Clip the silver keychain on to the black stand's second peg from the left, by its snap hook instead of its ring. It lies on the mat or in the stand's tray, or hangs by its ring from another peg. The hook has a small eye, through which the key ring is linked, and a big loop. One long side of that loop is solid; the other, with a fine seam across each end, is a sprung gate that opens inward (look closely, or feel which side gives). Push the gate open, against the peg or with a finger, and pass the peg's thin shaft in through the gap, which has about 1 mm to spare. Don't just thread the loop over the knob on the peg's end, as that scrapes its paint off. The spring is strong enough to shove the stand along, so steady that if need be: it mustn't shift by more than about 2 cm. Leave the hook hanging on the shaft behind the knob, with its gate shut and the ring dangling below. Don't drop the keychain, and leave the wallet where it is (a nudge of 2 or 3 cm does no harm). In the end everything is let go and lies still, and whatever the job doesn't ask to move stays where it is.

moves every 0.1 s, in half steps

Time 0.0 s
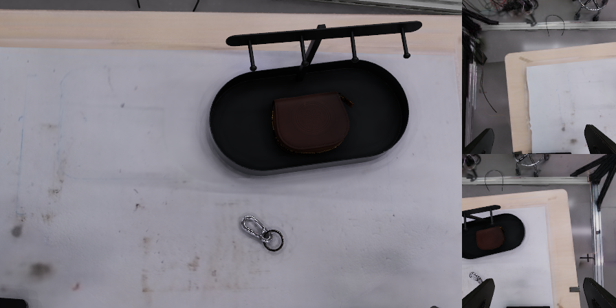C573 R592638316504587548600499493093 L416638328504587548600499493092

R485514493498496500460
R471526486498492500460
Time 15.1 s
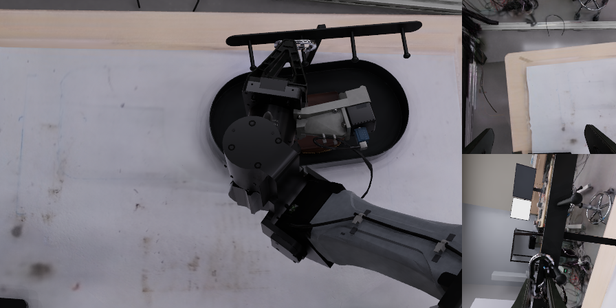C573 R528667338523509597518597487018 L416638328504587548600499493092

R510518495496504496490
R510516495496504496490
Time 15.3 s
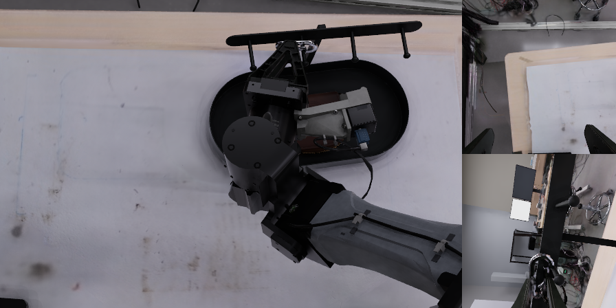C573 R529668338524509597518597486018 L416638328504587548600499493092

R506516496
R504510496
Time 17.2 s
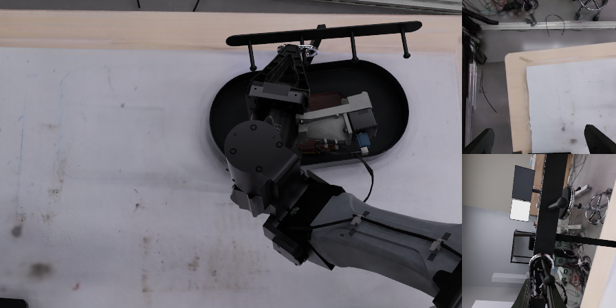C573 R529669337524509597516598487018 L416638328504587548600499493092

R506532498498500494490
R506532498495500492490
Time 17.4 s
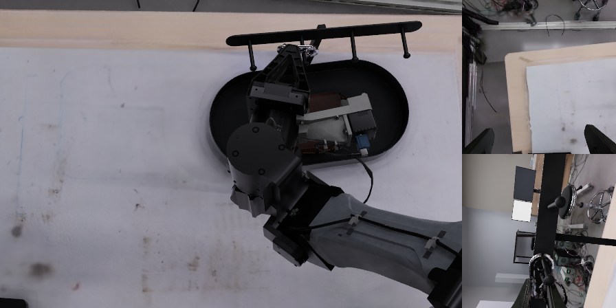C573 R529669337524508597514598488018 L416638328504587548600499493092

R506530498493500490490
R504530498493500488490
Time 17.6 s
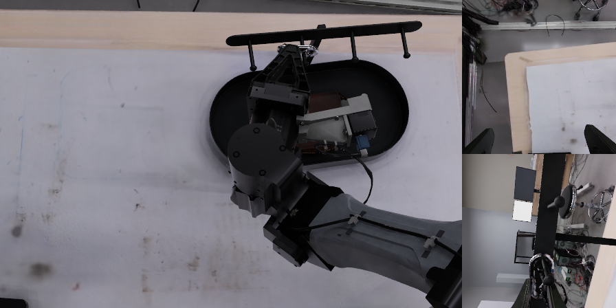C573 R529669337524507597514598489018 L416638328504587548600499493092

R504530498493500488490
R506530498491500489490
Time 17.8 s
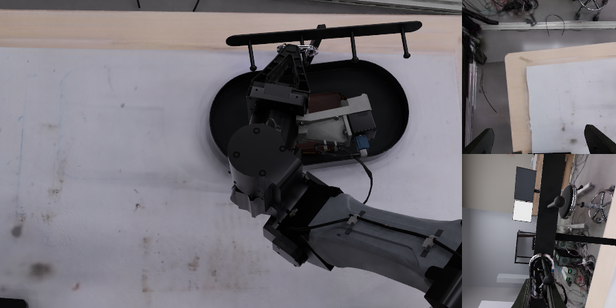C573 R529669337524507597514598489018 L416638328504587548600499493092

R506530498491500489490
R506530498491500489490
R506530498491500489490
R504530498491500489490
R506530498491500489490
R504530498491500489490
R502532498491500489490
R500532498491500489490
R498532498491500489490
R496532498491500489490
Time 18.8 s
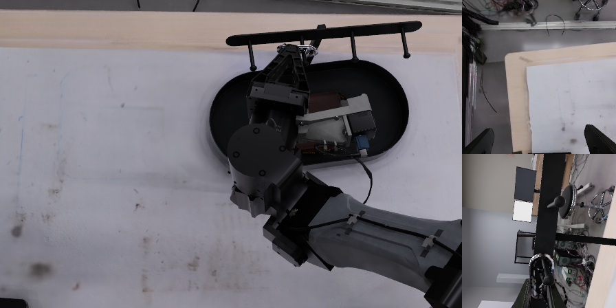C573 R529669337524507597514598489018 L416638328504587548600499493092

R494534498491500489490
R492530501491500489490
